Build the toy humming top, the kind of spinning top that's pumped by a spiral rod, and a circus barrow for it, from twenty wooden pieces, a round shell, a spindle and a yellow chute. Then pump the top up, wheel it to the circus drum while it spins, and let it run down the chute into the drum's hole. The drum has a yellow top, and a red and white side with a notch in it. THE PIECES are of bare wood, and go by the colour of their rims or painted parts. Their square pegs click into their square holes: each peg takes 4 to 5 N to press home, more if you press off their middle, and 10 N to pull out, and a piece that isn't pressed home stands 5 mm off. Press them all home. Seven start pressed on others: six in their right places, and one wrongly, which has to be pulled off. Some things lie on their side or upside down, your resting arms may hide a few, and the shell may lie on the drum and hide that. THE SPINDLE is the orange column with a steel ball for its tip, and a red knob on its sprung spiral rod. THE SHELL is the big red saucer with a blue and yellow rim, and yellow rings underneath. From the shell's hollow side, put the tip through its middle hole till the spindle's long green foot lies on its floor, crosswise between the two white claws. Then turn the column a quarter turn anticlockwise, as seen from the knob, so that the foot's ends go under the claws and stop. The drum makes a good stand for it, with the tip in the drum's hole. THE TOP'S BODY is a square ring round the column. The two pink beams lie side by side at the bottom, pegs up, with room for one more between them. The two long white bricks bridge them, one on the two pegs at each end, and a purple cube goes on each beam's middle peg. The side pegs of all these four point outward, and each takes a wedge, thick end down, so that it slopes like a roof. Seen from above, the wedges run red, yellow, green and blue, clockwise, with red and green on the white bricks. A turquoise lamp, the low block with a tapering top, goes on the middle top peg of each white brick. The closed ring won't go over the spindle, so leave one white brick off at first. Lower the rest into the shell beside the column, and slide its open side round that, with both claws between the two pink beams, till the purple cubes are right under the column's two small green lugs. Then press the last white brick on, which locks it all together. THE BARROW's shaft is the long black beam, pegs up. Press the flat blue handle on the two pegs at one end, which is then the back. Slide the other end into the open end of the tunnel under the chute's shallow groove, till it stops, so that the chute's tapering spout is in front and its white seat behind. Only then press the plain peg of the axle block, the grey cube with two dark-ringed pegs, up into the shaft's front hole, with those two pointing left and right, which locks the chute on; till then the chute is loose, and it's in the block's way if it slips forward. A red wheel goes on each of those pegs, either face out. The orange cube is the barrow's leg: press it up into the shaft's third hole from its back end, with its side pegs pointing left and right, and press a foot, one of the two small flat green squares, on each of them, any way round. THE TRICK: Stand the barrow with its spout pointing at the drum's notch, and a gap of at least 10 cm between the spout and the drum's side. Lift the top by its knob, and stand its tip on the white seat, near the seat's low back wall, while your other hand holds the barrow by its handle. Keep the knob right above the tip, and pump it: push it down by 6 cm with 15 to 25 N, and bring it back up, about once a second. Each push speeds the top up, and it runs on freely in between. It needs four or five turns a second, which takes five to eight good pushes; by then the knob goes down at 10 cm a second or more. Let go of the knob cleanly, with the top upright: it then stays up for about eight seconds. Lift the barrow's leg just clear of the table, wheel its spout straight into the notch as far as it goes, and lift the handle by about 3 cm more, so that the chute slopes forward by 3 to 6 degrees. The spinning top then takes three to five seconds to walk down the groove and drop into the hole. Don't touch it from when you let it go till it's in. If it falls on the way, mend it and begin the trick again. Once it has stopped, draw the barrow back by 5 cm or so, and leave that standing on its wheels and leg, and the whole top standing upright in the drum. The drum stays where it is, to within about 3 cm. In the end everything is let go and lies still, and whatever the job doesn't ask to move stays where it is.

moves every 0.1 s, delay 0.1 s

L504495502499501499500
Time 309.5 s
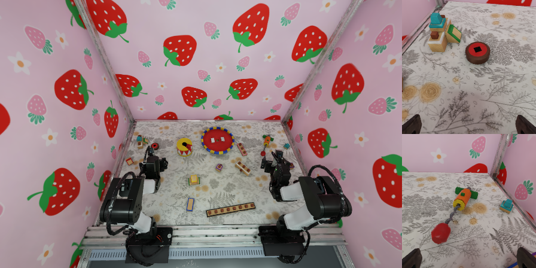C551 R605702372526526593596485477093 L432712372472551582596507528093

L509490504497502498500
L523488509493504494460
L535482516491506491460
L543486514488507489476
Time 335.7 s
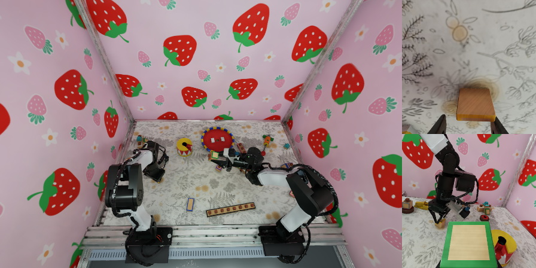C551 R514672353402498520519476595031 L440720346497600498588502453044

L549468489502496495506
L553474485501494495500
L539479487501494495500
L538481485501492495500
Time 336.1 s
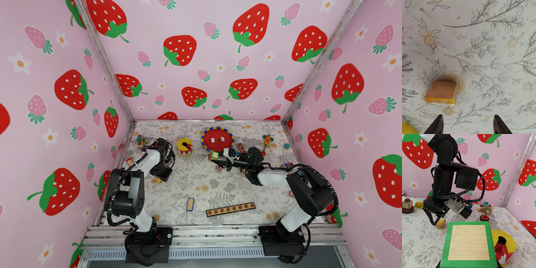C551 R514672353402498520519476595031 L452715343496600498589503455049

L541482483502491495500
L548481479502491495500
L539484482502493495500
L535487477500491495500
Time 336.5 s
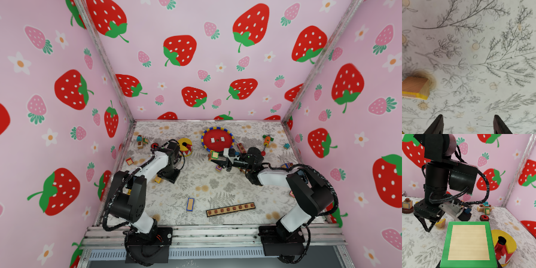C551 R514672353402498520519476595031 L463712339496600500592504461049

L535489472500490495500
L541489466500491495500
L542491460499491495500
L538492459499489495500
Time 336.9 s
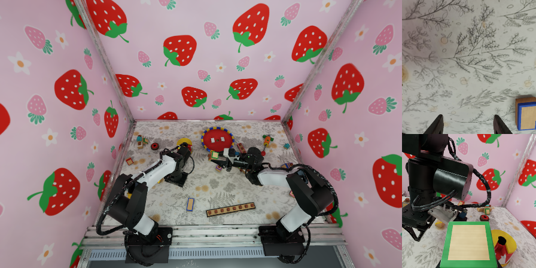C551 R514672353402498520519476595031 L473711333496600501595504468049

L534495459498488496500
L529497460498489496500
L524499464498490496500
L518500468498491495500
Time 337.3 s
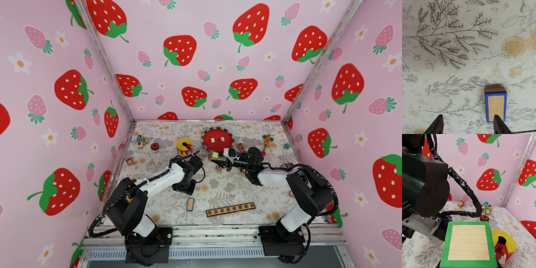C551 R514672353402498520519476595031 L482712323495600501597505476049

L516499473499492495500
L516497478499494494500
L514495483499496494500
L511498486499498494500
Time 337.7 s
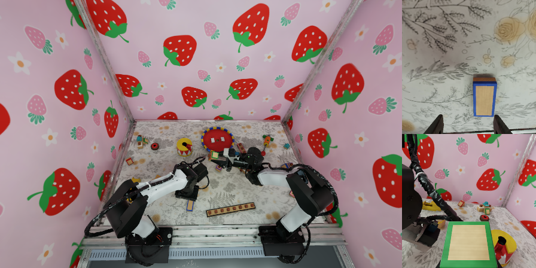C551 R514672353402498520519476595031 L485713318495600501598505483049

L509500486498499495500
L509501485498500495500
L510501486498501495500
L510502486498501495500
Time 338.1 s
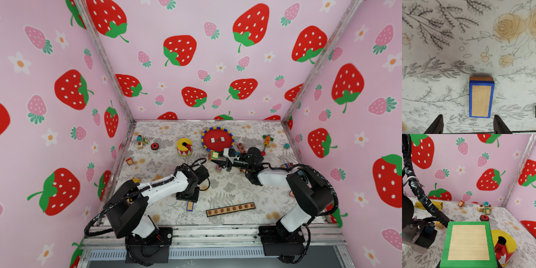C551 R514672353402498520519476595031 L485715317495600501599505486049

L509502486498501495500
L509501487498501495500
L508498489498502495500
L508497490498502495500
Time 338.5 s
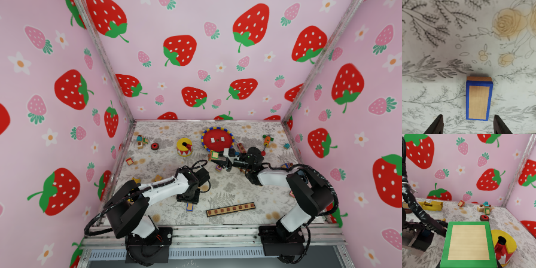C551 R514672353402498520519476595031 L486717316495600502599505487049

L507496490497502496500
L506496489497502496500
L506496489497503496500
L505496490497502496500
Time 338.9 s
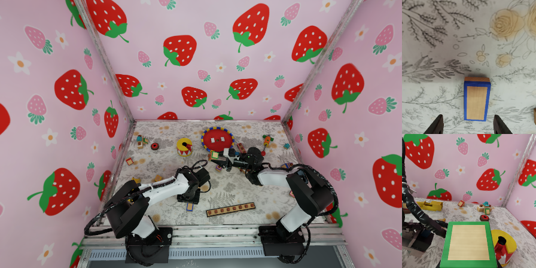C551 R514672353402498520519476595031 L487717315497600501599503486049

L503496493498502497500
L501498495
L500499496
L499500497
